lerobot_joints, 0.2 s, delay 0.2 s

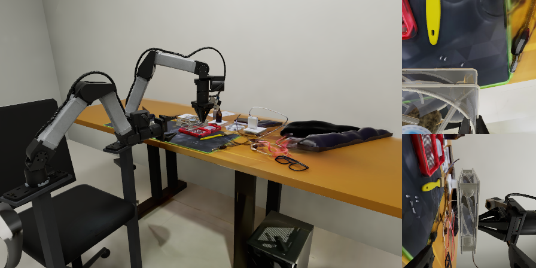R joints 66 134 64 71 0 -91, 240 304 118, 41 91 1, -2 -1 100, 76. L joints 25 115 102 -78 0 -40, 346 392 135, -1 0 -100, 91 -41 -1, 8. Camera 855 -764 486, -39 87 -32, 91 41 0
{"right_j1.pos": 65.7, "right_j2.pos": 133.9, "right_j3.pos": 63.8, "right_j4.pos": 70.7, "right_j5.pos": 0.4, "right_j6.pos": -90.6, "right_grip.pos": 81, "left_j1.pos": 25.2, "left_j2.pos": 115.0, "left_j3.pos": 102.3, "left_j4.pos": -77.7, "left_j5.pos": -0.1, "left_j6.pos": -40.5, "left_grip.pos": 9}

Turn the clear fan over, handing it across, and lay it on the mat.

{"right_j1.pos": 65.3, "right_j2.pos": 137.6, "right_j3.pos": 72.3, "right_j4.pos": 65.9, "right_j5.pos": 0.2, "right_j6.pos": -90.5, "right_grip.pos": 82, "left_j1.pos": 25.2, "left_j2.pos": 115.0, "left_j3.pos": 102.3, "left_j4.pos": -77.7, "left_j5.pos": 0.1, "left_j6.pos": -40.5, "left_grip.pos": 0}
